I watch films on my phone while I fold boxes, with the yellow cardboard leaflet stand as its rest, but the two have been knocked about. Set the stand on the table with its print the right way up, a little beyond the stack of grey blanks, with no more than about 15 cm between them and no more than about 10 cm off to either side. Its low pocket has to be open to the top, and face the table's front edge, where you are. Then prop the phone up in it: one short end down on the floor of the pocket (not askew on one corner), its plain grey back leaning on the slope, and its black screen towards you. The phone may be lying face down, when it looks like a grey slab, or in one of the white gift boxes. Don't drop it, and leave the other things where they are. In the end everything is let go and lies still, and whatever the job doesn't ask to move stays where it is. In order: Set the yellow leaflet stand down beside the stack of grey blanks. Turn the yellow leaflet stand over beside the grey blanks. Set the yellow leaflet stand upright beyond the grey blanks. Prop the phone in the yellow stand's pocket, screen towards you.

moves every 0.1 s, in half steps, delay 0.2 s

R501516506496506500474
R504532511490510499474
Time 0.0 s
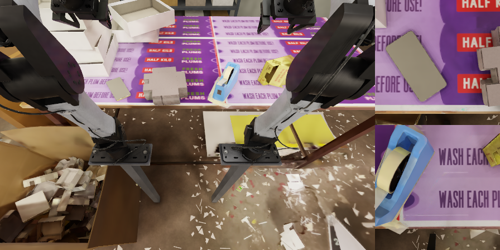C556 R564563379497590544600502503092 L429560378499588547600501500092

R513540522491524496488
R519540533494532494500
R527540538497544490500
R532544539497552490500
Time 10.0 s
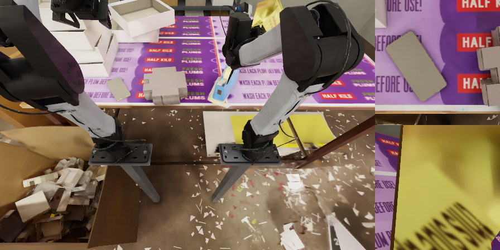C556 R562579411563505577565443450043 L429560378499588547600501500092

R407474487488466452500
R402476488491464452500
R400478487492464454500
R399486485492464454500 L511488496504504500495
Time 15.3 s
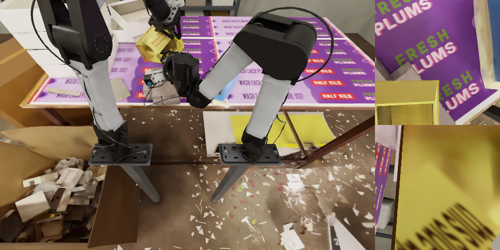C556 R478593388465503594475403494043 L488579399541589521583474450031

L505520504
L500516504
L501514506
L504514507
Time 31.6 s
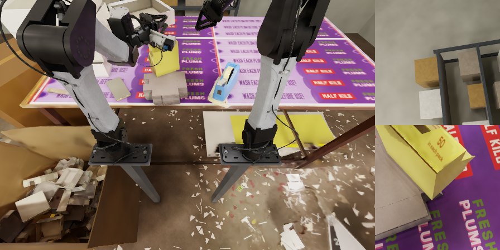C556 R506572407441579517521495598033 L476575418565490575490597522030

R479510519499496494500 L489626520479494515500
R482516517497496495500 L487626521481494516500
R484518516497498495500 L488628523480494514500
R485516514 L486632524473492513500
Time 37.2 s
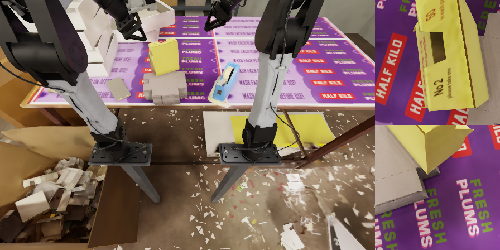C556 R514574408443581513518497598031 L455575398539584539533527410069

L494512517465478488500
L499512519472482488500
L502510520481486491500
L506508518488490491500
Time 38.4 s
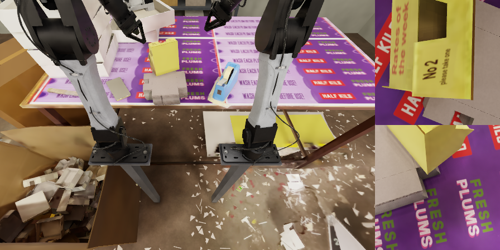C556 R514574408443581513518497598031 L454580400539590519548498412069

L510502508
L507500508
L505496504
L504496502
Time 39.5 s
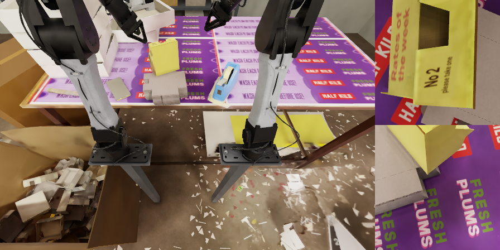C556 R514574408443581513518497598031 L454580401541589519549497413069

L529554494497506502500
L521542488494504501500
L515540486494500501500
L511540491
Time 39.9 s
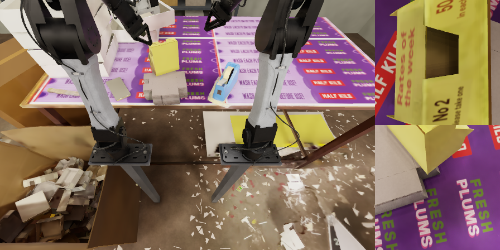C556 R514574408443581513518497598031 L459585404542588522546500411069

L514544487492500502500
L510534485492500502500
L506532487492500502500
L503534489492500502500
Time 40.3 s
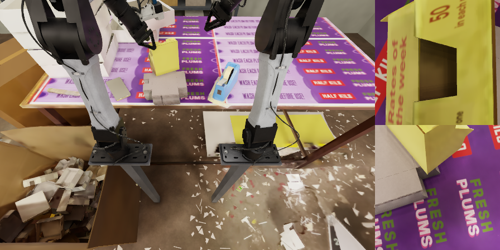C556 R515574408443581513518497598031 L462589405543588521545500411069

L503536489492500502500
L503538489490498503500
L504540486490498503500
L503538489490498503500
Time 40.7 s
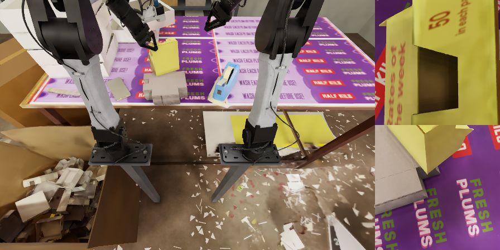C556 R515574408443581513518497598031 L462591406543587522545500411069

L500536488491498505500
L498532489491498505500
L496530486491500505500
L495528487491500505495
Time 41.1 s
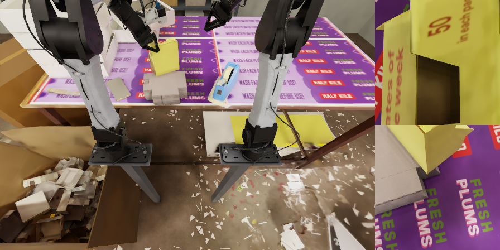C556 R515574408443581513518497598031 L464593407543587522545500411069

L495528487491500505495
L495528487491500505491
L494522490493500504491
L496514493498500504491
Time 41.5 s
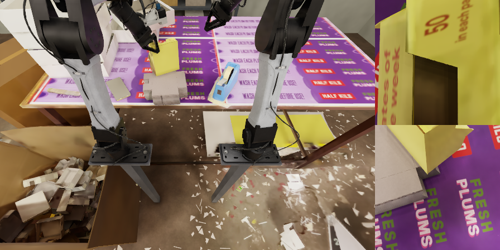C556 R515574408443581513518497598031 L464594406543588521546499411064

L497506495499500503491
L499502498501500502491
L500496500502500499491
L500496500502500499491
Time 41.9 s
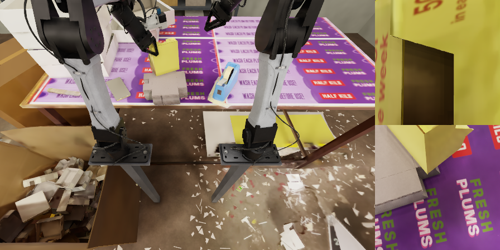C556 R515574408443581513518497598031 L463597405541589518546497411048

L500496500502500499491
L500496500502500499495
L500496500500500500495
L500496500500500500495
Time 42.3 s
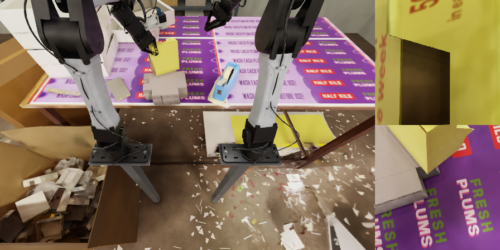C556 R515574408443581513518497598031 L463597405541589519546497411045

L500496500500500500506
L500496500
L500496500
L500496500
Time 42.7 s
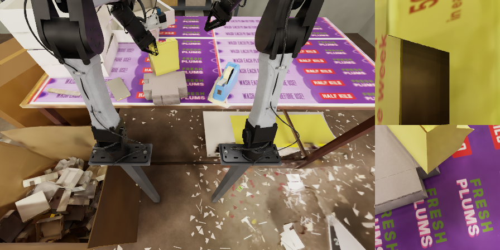C556 R515574408443581513518497598031 L463597405541589519546497411045

L500496500
L500496500
L500496500
L500496500
L500496500
L501496502
L499496503
L499496503
L501474509506500499500
L503454517511500498500
L503440517511500498500
L502438511507500500505
L501436506510502501500
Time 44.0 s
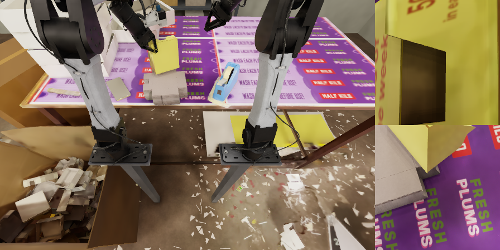C556 R515574408443581513518497598031 L463593405541589520546498411044

L501436509517504502500
L501462506521508504500
L503484501523512507500
L503492505534516510500
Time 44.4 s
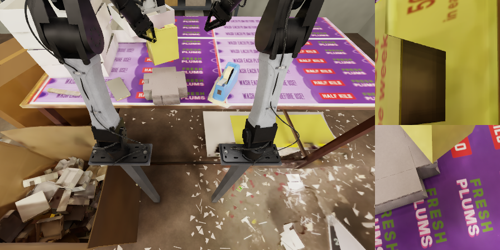C556 R515574408443581513518497598031 L463583406541588524546503411043

L503502505538518513500
L502506508540518513500
L502508508541520515500
L504510507543520514500
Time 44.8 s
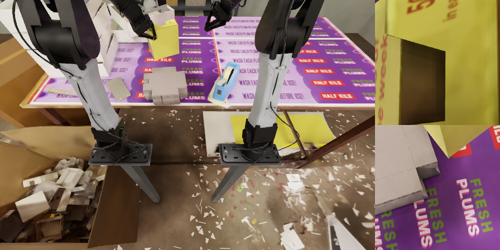C556 R515574408443581513518497598031 L464582410540583540538525411043

L504510507544520516500
L506510503542520517500
L506510503542520517500
L507510505544520516500
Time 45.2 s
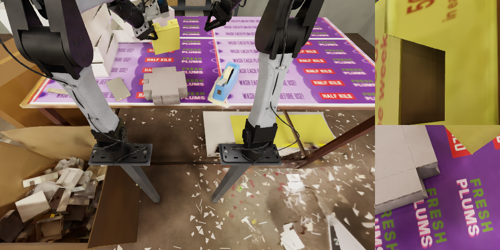C556 R515574408443581513518497598031 L465584413539573556527549417043

L509510504544520516500
L510512501542520517500
L512512500542520517500
L512512500542520517500
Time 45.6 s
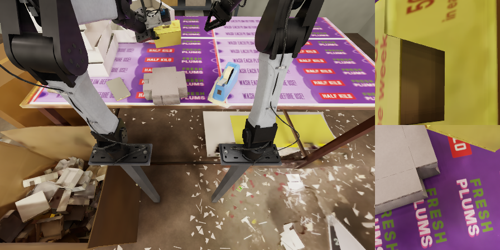C556 R515574408443581513518497598031 L466585416541558570515571432043

L513512499541520515500
L517512497543522514500
L519512496543522514500
L520516495541524515500
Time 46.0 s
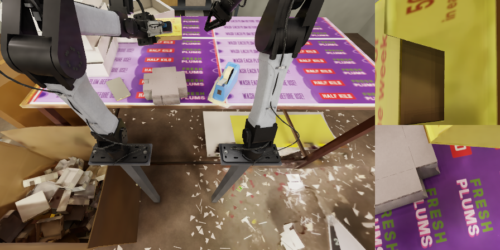C556 R515574408443581513518497598031 L467586419543544579506586449043

L521524497539524514500
R484496505503500501500 L522534499537522515500
R469492511505498501500 L521544497532522516500
R459492513 L521544497532520516500
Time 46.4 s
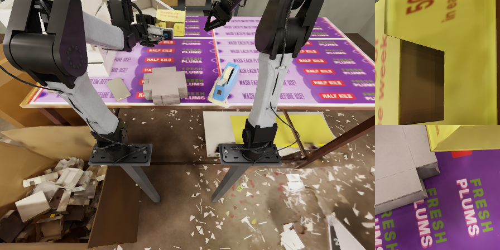C556 R515574408443581513518497598031 L469583422549522584496597477043

R450498510 L520540495530520515500
R453508507 L517540493521516513500
R460512507 L513536490515512510500
R466512506496502500500 L511532491511510507500
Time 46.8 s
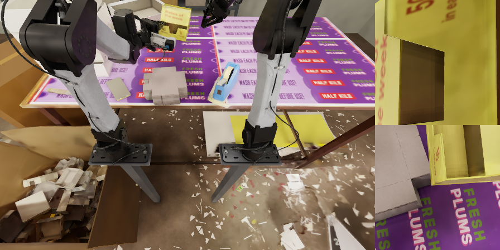C556 R511572410443580516518493598031 L472585424556507583488599500043

R468512505 L509530492509508507500
R468512505 L507530491507508505500
R468512505496500500500 L507528491507508505500
R473512505 L504530491503506505500
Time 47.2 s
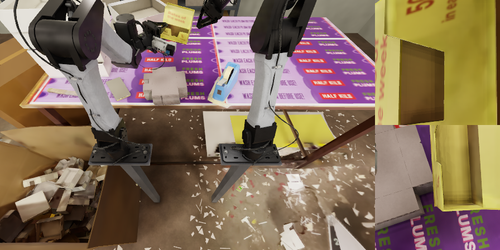C556 R507573410443580515518495598031 L474586424559501581485598510043

R476512502 L505530493505506504500
R479510500495502499500 L506526494509506504500
R481508499 L505528493505504504500
R483508498 L502528492
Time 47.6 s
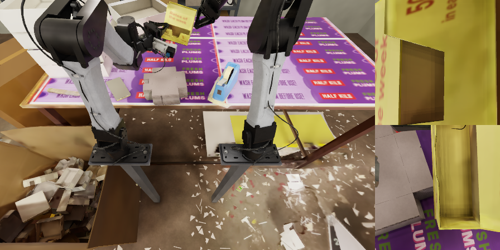C556 R505573411443581515519495598031 L475586424562496578483597518043

R485510497 L499522491
R485510497 L498520492
R485512497 L498520492
R489510497 L499520494
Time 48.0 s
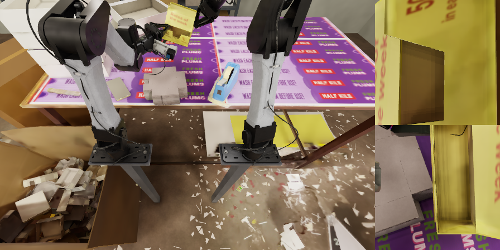C556 R504573411443581515520496598031 L475587424563496578482596519043

R495506499 L500514496
L499506498
hold
hold
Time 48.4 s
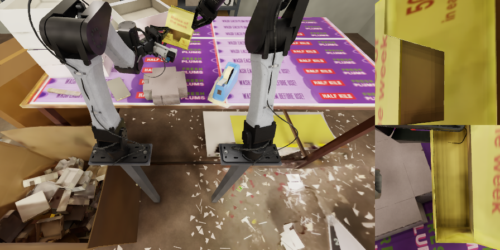C556 R503574411443581514520497598031 L475590423563497578482597518043

hold
R490518494
R481534491501498497500
R469548486502498496500
R464536486508498498500
R476510486509500499500
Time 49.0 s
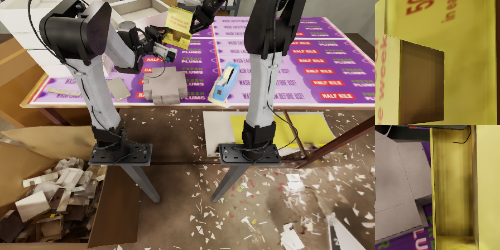C556 R499582412444582512518498598031 L475590423563497578482597518043

R484500489509502499500
R488496495510502501500
R488498495507502500500
R490498494505502501500
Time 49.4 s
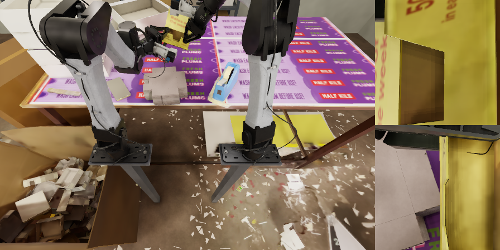C556 R494588412445582513517496598031 L475590423563497578482597518043

R492496498505502501500
R495494496
R495492499505500501500
R494494501505500501500
